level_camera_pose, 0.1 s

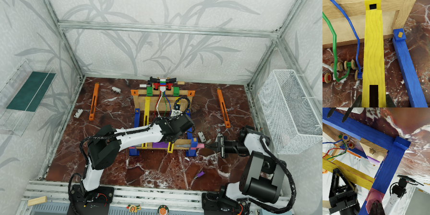R 225 854 366, -83 50 24, 0 43 -90, 0. L 72 847 490, 13 70 70, 98 0 -18, 25. Camera 967, 0 82 57, 100 0 0
R556713342417550524500543410000 L518712372513570570598500482025

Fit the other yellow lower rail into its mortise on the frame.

R556714342417550524500543410000 L518713373514571570598500481000
